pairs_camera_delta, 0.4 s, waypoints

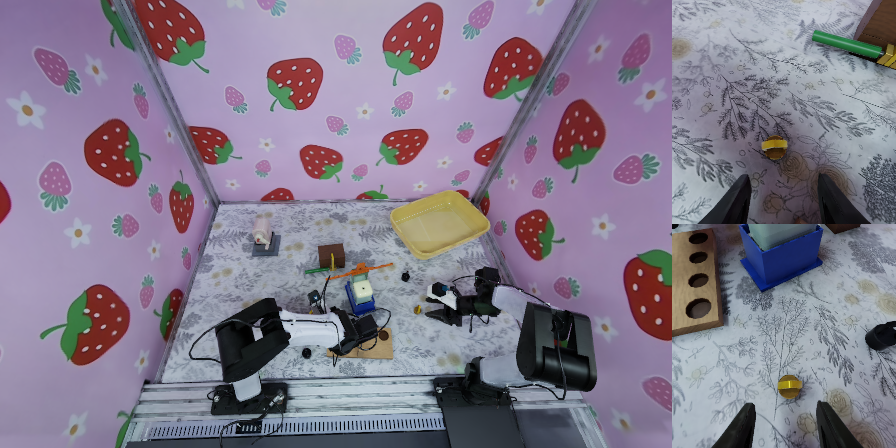R 299 264 885, -74 24 63, 29 -73 61, 43. L -51 291 873, -35 -4 94, 86 -41 30, 47. Camera 911, 0 -64 -77

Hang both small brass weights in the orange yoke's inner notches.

R: position x=+0 y=+0 z=+0 rotation rx=-0.1 ry=+0.0 rz=+0.0 grip=+1 | L: position x=-11 y=-6 z=-4 rotation rx=+2.2 ry=-2.9 rz=+1.9 grip=-1
